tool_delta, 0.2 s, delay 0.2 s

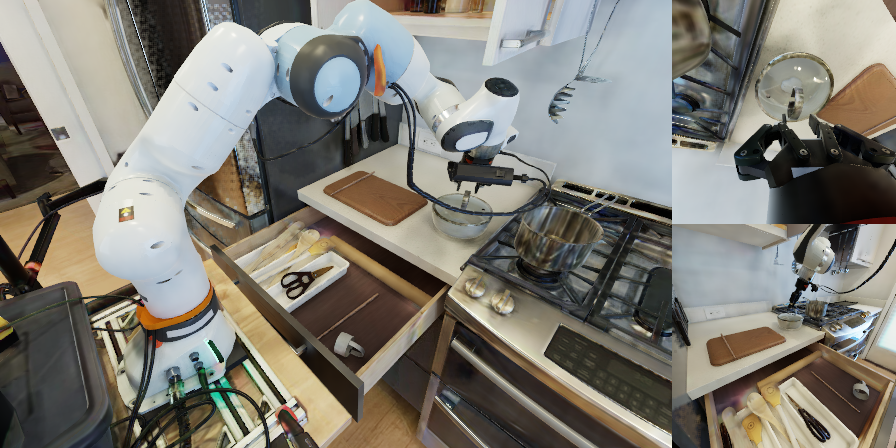R 372 487 844, 10 92 39, -96 -2 29, 46. Camera 627, -2 58 81, 100 3 0

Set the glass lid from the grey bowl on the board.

R508496521504499508460
